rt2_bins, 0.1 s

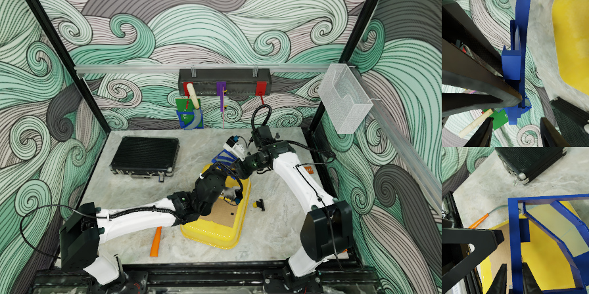R 325 -88 227, 12 74 -66, 78 -49 -40, 14. L 321 -43 238, 92 -23 -32, -20 41 -89, 49. Camera -126 -55 908, 64 0 -77, -1 -100 0

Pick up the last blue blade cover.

0 128 128 128 128 128 128 255 128 128 128 128 128 128 116
